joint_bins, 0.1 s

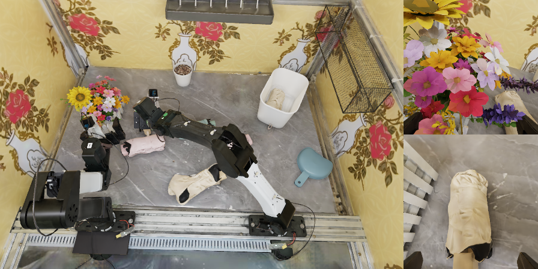R joints 57 138 118 -26 19 40, 390 188 97, 63 36 -68, 24 -93 -26, 90. L joints 3 72 5 61 -7 -12, 322 341 144, 98 17 -11, 19 -96 20, 91. Camera -191 -14 927, 52 -1 -85, 2 -100 3

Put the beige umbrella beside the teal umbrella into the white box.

128 135 132 130 128 128 255 128 128 128 128 128 128 255
